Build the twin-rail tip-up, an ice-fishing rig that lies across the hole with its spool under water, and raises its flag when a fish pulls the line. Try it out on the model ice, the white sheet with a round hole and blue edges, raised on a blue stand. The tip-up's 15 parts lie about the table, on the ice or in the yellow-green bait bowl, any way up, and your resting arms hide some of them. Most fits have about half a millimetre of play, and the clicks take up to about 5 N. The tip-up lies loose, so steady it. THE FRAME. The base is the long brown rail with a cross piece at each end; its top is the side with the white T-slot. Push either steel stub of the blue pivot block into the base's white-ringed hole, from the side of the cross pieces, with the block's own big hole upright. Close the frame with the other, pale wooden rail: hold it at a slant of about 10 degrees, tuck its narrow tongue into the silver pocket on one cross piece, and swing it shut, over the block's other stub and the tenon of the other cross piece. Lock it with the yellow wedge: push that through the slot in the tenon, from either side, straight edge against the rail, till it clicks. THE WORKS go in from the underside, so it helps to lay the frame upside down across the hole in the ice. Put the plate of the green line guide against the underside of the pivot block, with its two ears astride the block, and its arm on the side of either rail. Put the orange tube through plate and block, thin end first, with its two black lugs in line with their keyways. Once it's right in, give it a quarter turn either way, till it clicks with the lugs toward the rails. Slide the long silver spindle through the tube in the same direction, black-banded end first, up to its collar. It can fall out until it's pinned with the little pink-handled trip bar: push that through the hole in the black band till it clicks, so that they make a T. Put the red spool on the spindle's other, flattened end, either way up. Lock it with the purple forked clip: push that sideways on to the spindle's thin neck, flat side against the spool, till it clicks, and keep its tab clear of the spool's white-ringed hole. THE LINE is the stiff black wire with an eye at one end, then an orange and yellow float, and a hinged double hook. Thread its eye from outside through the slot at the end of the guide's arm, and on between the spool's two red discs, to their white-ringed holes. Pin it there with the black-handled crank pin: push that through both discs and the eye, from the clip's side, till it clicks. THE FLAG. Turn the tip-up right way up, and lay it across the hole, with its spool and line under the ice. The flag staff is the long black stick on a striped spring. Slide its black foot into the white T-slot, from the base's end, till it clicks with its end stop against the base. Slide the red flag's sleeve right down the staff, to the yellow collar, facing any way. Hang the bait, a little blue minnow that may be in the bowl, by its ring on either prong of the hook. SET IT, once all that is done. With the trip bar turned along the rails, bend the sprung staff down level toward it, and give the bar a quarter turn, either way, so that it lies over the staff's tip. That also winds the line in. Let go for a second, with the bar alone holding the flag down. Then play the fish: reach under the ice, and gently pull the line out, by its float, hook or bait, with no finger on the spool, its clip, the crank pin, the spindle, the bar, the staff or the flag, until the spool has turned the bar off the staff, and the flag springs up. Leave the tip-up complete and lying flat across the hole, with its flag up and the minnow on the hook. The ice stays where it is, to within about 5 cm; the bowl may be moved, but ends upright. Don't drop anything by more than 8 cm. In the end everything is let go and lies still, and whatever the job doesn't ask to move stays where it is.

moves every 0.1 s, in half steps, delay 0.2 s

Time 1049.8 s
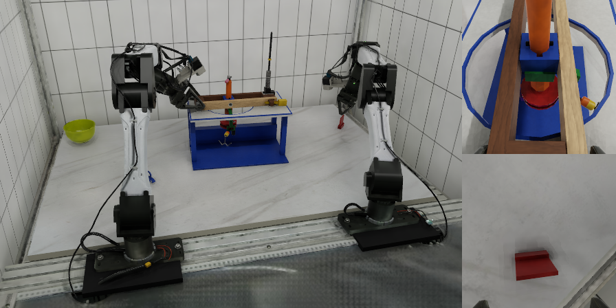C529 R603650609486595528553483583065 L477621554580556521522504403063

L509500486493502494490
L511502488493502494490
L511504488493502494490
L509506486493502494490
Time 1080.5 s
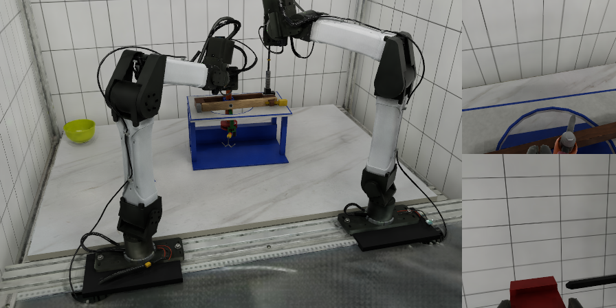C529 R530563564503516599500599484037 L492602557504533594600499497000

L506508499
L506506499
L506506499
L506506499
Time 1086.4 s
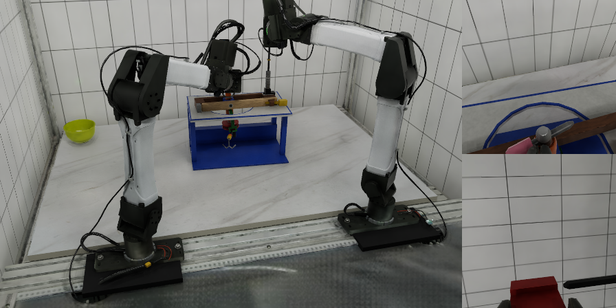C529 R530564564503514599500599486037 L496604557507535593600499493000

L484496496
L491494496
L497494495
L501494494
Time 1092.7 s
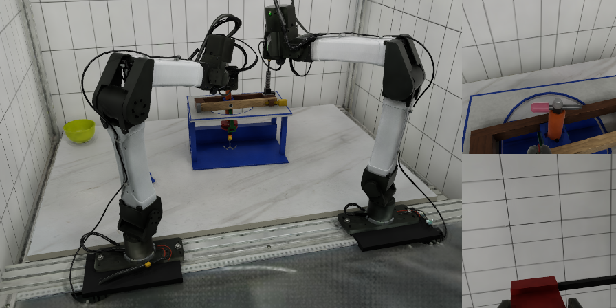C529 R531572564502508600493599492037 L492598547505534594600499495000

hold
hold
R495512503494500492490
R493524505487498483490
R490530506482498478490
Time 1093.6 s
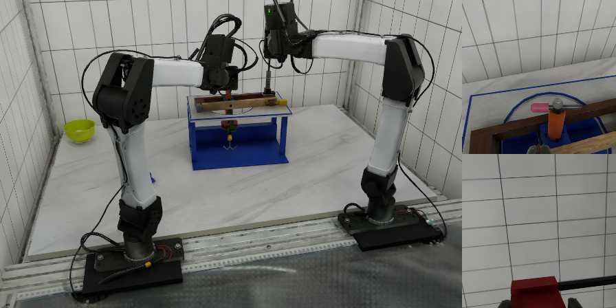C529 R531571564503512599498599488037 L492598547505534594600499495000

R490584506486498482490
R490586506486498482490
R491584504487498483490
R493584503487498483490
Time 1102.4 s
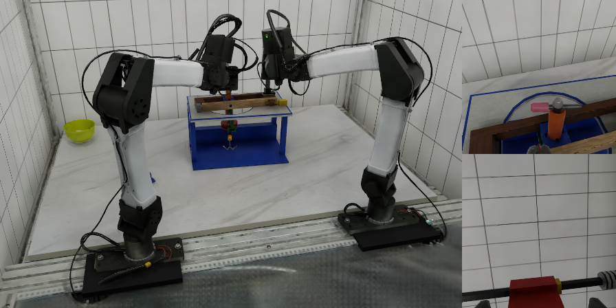C529 R530587564502511599498599489064 L492599547504534594600499495000

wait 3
R497498493
R497496485500498502500
R500494473
R500490463
R501488459
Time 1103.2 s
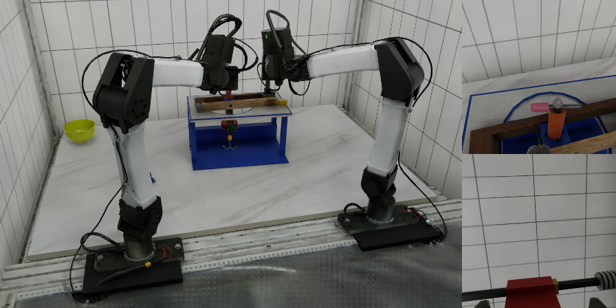C529 R530588564502512599499599488064 L492599547504534594600499495000

R506486462503504505500
R509488469503506505500
R510492474502506502500
R510490476501506504500
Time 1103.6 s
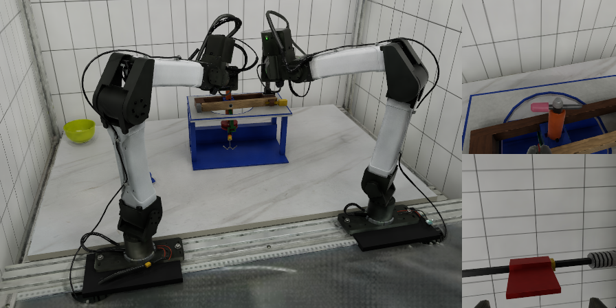C529 R529587558500512599499599488064 L492599547504534594600499495000

R510490476501504504500
R510490474501504504500
R511492478
R510492484503504503500
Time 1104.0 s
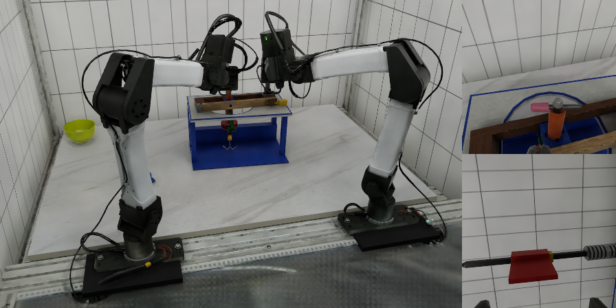C529 R529586555500512599499599488064 L492599547504534594600499495000

R508494490503504503500
R508492494
R506486493503504505500
R506484493503504505500
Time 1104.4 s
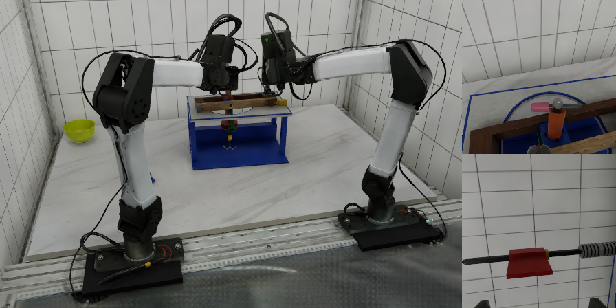C529 R529587554501513599500599487064 L492599547504534594600499495000

R506484493503504505500
R504484493503504505500
R503484495503502505500
R503486495503502505500
R503484495503502505500
R503484495503502505500
R503486495503502505500
R503484495503502505500
R503484495503502505500
R503484495503502505500
R503484495503502505500
R503484495503502505500
R503484495503502505500
R505486495503502505500
R505488497503502505500
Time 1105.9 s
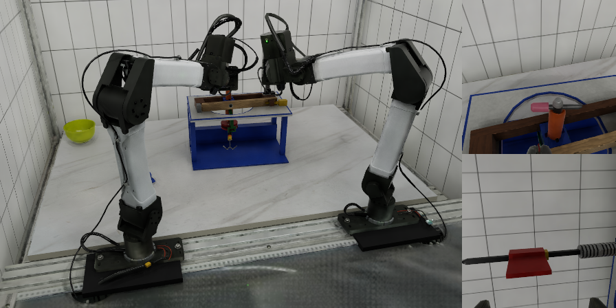C529 R529587554501512599500599488064 L492599547504534594600499495000

R502492498
R500494500
R498496502
R498496502
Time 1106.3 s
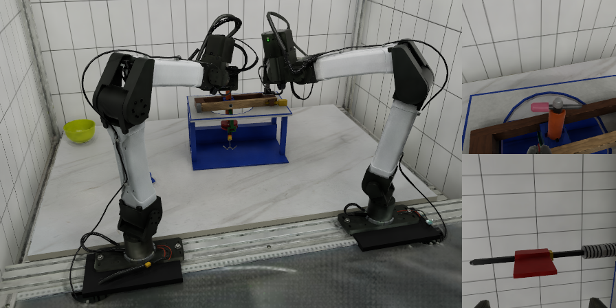C529 R530586553502512599499599488064 L492599547504534594600499495000

R498496502
R498496502 L494512490494496499514
R498496502 L488526481489492495506
R498496502 L478544462481484494505
R498496502 L469554448477478491500
L459552437477472491509
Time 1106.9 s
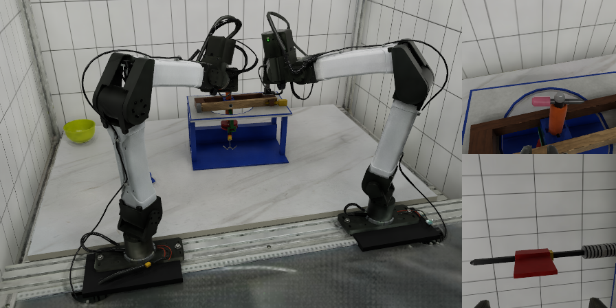C529 R530586553502512599499599489064 L492601546503537593600499497006

L447544433480466489508
L446532439484468490500
L439534443487466495508
L432540446488466499508
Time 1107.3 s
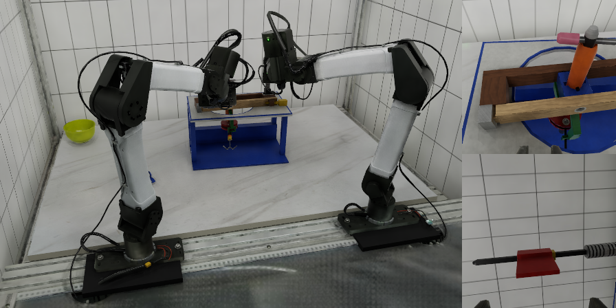C529 R530585553502511599498599489064 L487613537493550586599496510013

L428544445489464502500
L424542444491464504508
L422538444495464505507
L420534445497466505500
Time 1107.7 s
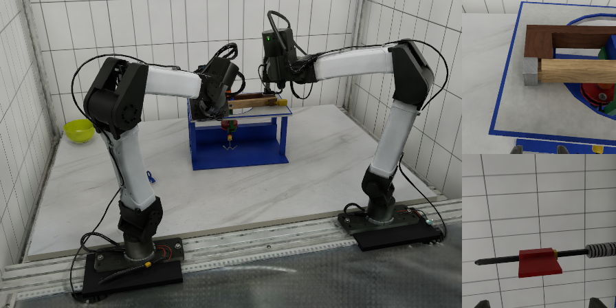C529 R530585553502511599497599489064 L478621529480557580597499526024

L420532445499464506508
L420532445500464508508
L422532446502464509500
L428544455503464507505
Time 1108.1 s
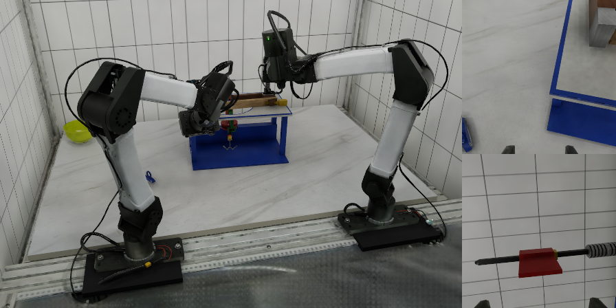C529 R530585553502511599497599489064 L469629521467559574592503539034

L438554468507464506505
L444560477509462504500
L448570484512462503500
L454570488515464499500
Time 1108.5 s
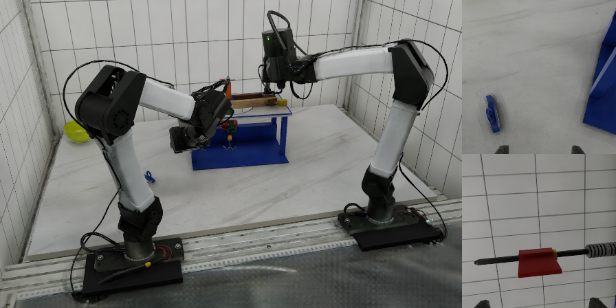C529 R530585554502511599498599489064 L461638515456558568586506550039

L458562488517466498500
L461548489519470498500
L465536490519474498500
L467528491516476500500
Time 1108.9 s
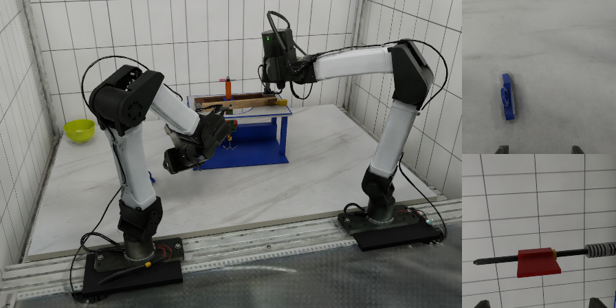C529 R530585554502511599498599489064 L455653512445557561577506564039

L471520491514480501500
L477508495512486503500
L477506493510488502500
L475506492507488504500
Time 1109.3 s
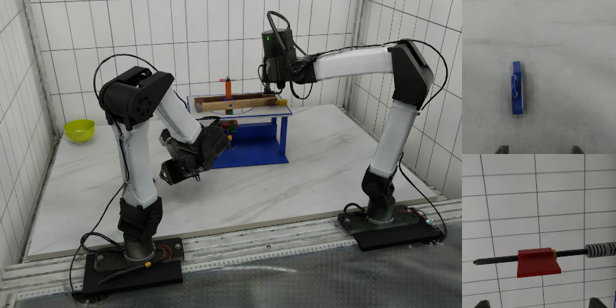C529 R530585554502511599498599489064 L453658510441555559572501570039

L476508490507488506500
L476510488505488507500
L476508488505488507500
L476508488505490505500
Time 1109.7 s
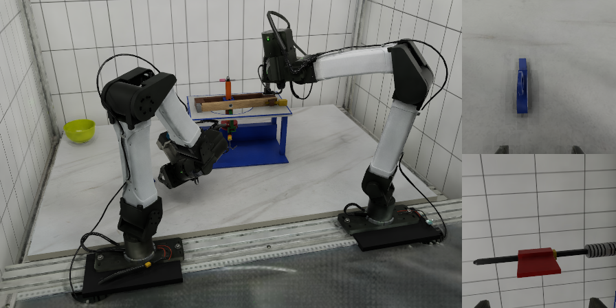C529 R530585554502511599498599489064 L451660509440554559569499572039

L478504489503490507500
L479502491503492507500
L482496496503494507500
L482494496503494507500
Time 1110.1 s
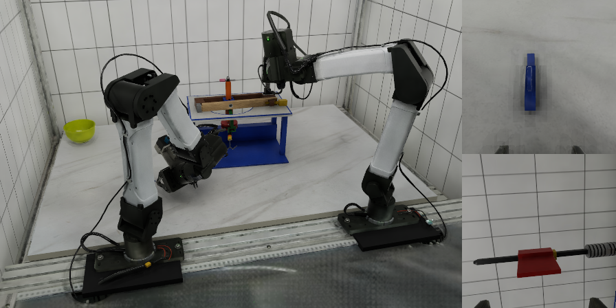C529 R530585554502511599498599489064 L450662509438553558567498574039

L483494494501494506500
L483494494500496508500
L483494494500496508500
L483494494498496508500
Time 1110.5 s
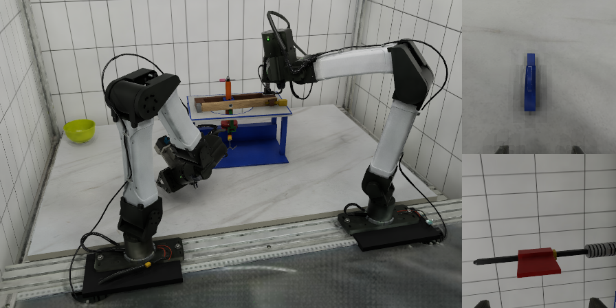C529 R530585554502511599498599489064 L450662509438553558567497574039

L483494494498496508500
L483494494498496508500
L485494493498496508500
L485494493498496508500
L485494493498496508500
L485494495498496508500
L485494495498496508500
L485494493498496508500
L485494493498496508500
L485494493498496508500
L485494495498496508500
L485494495498496508500
L487494495498496508500
L489494495499496506500
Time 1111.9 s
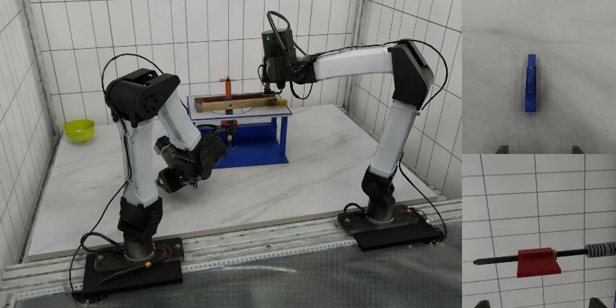C529 R530585554502511599498599489064 L450662509438553558567496574039

L489494495499496506500
L489494495499498506500
L489494495499498506500
L490494498499498506500
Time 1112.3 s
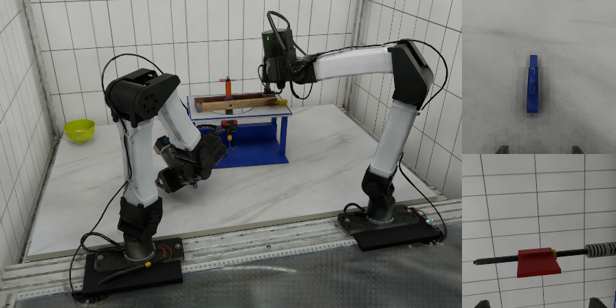C529 R530585554502511599498599489064 L450662509438552558566497575039

L478502505501498506500
L466512513500498508500
L471512512498498508500
L474512517498500508500
L481508520501502506500
L477510519499502506500
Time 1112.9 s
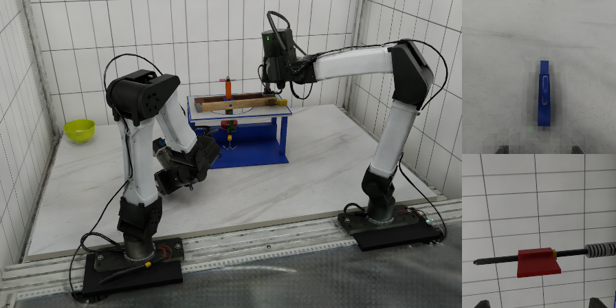C529 R530585554502511599498599489064 L445664510436551557565498576039

L485508513499502506500
L489506514
L489508512
L485510511
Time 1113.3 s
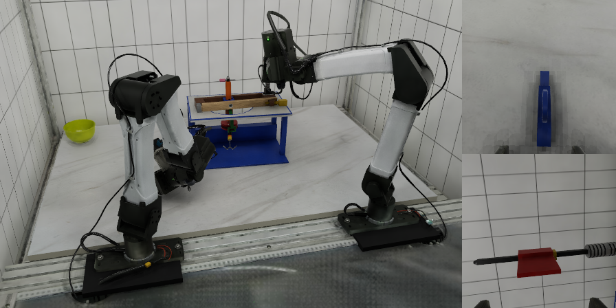C529 R530585554502511599498599489064 L443665512435550557565498576039

L488510508
L492510510
L492512510
L492512506
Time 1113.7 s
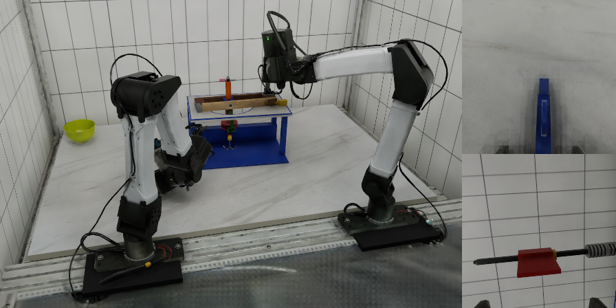C529 R530585554502511599498599489064 L441666514434549557564498576039

L495510503496504501500
L498506502496504501500
L498506502
L498506500
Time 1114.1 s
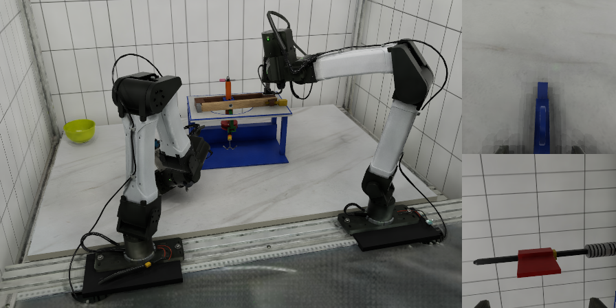C529 R530585554502511599498599489064 L440666515434549557565498576039

L498506500
L498506498
L498506498
L498506498
L498506498
L498506498
L498506498
L498506498
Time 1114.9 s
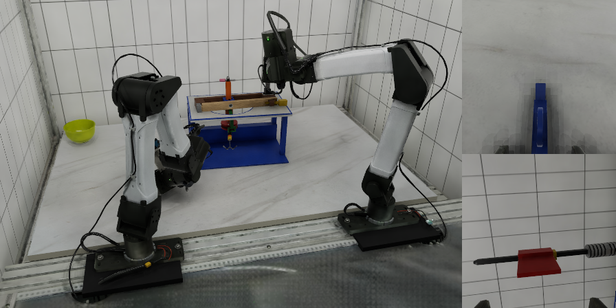C529 R530585554502511599498599489064 L440667515434549558565499576039

L498504498
hold
L500500500500500500461
L502498500500500500461
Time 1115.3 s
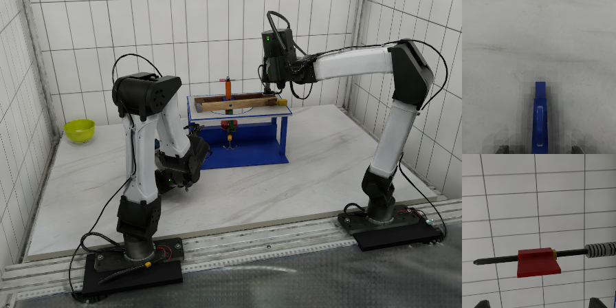C529 R530585554502511599498599489064 L440667515434549557566500575039

L502498500500500500484
L502498500500500500492
L502498500500500500492
L502498500500500500492
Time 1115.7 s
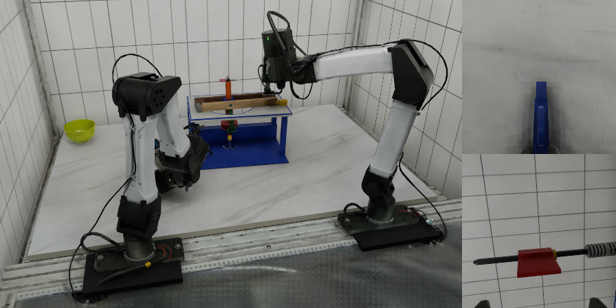C529 R530585554502511599498599489064 L440667515434549557566500575009

L502478502
L502460502
L522438503503506497492
L545420508506510493492
L567426503506514491492
L583442496505518489492
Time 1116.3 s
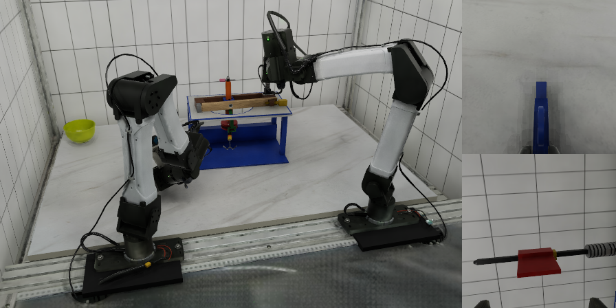C529 R530585554502511599498599489064 L442661515436550558567500574009

L581458485502518490492
L553472485502510492492
L553464485505508489492
L561456485508510483492
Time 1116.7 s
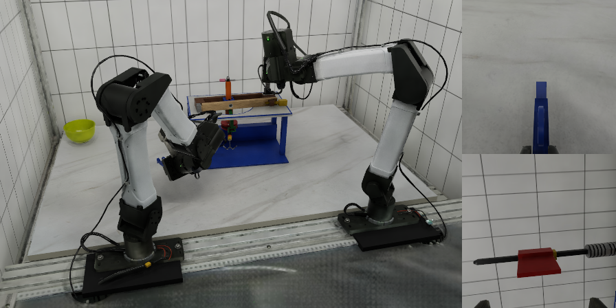C529 R530585554502511599498599489064 L455654514445551566576497565009

L576444482509512479492
L560454487508508483492
L568444482509508477492
L582434473511512470492
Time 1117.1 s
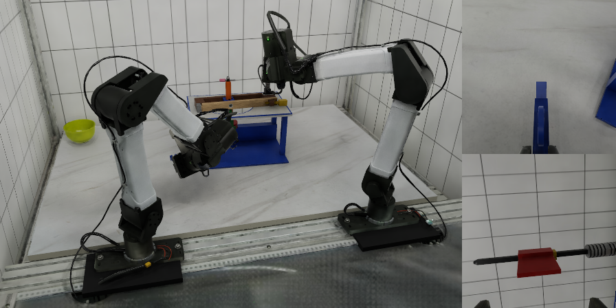C529 R530585554502511599498599489064 L464650512453553570580492560009

L594428484515514469492
L595432499519514469492
L584448509518512475492
L554466508512508484492
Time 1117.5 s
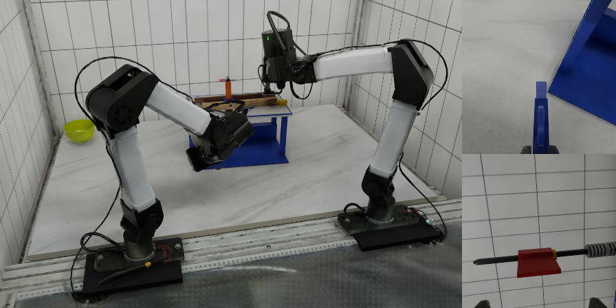C529 R530585554502511599498599489064 L479641509468554578584478550009

L562468518512512484492
L576466525514516485492
L595460534516520483492
L580464526514518485492
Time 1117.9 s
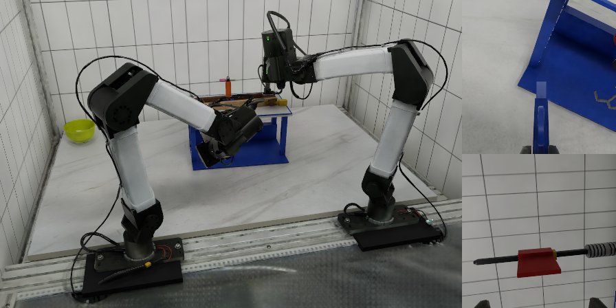C529 R530585554502511599498599489064 L487638511474552581585472545009

L578468534513520487492
L581474541513524489492
L592478547513528489492
L588496555510528492492
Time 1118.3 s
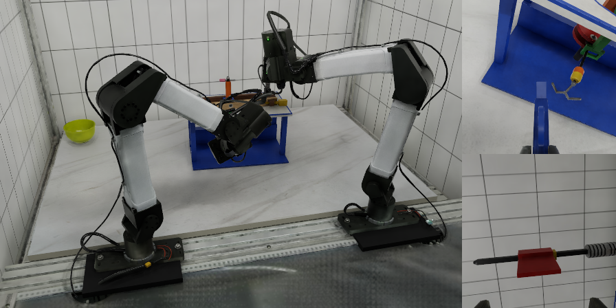C529 R530585554502511599498599489064 L497637515484550585588467536009

L581508559510528492492
L567514558508524494492
L551512555510520494492
L544504549510516492492
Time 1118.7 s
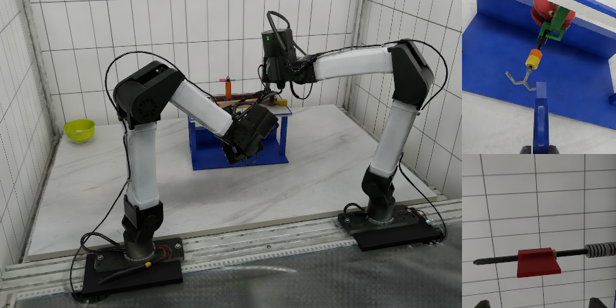C529 R530585554502511599498599489064 L507644521494551586592469524009

L537500545510514492492
L532496538510512492492
L523490534510510492492
L516484530510506490492
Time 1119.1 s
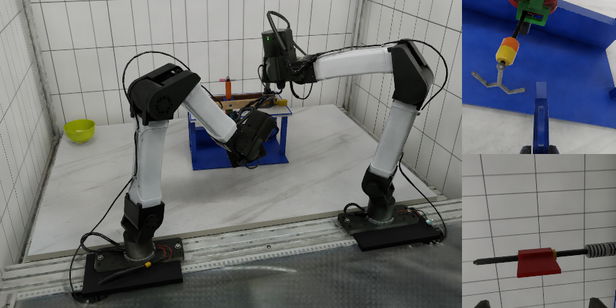C529 R530585554502511599498599489064 L509649527499550586594470519009

L508484526508504490492
L505488524508504492492
L503494521506504493492
L502500519505504495492
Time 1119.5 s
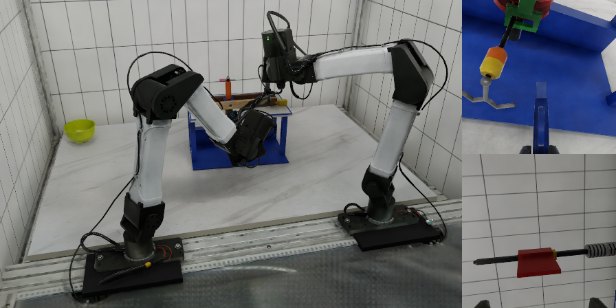C529 R530585554502511599498599489064 L510649530502548587593468516009

L502500517505502497492
L506496512505502497492
L506492508505502495492
L508488508505502495492
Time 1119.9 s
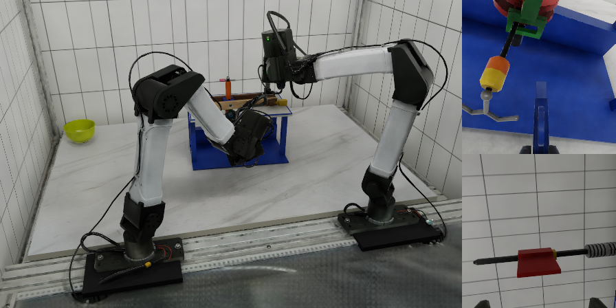C529 R530585554502511599498599489064 L509650532502548587593468516009

L507488506503502495492
L507490506503502495492
L507490506503502495492
L507488506505500495492
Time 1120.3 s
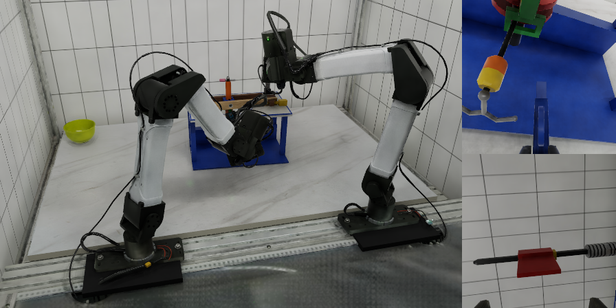C529 R530585554502511599498599489064 L509650532502548587593468515009

L505488505505500495492
L505488505505500495492
L505488505505500495492
L505488505505500495492
L505488505505500495492
L505490505
L503492505
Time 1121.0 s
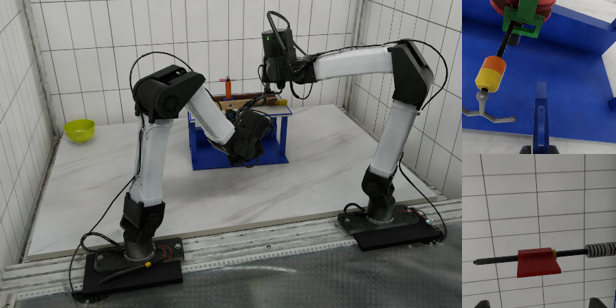C529 R530585554502511599498599489064 L509650532503548588593467515009

L502496502
hold
hold
hold
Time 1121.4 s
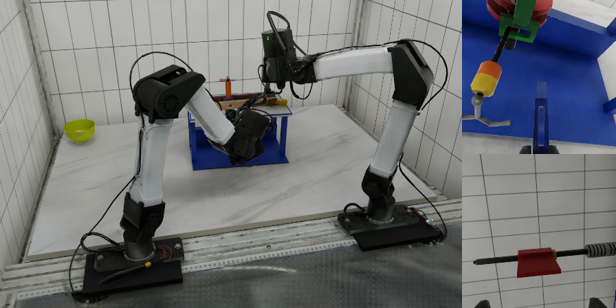C529 R530585554502511599498599489064 L510649533504547588593465514009

hold
L496502501500504500492
L492506500498508500492
L490506500498510500492
L494500501500512498492
L498494502503510497492
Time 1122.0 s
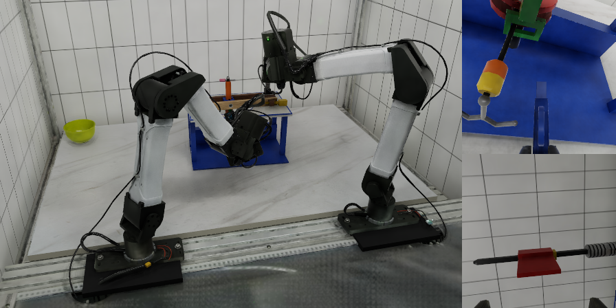C529 R530585554502511599498599489064 L508651533504548588593467514009

L498490502503508497492
L498490502505506495492
L496490501505504495492
L494492501505502495492
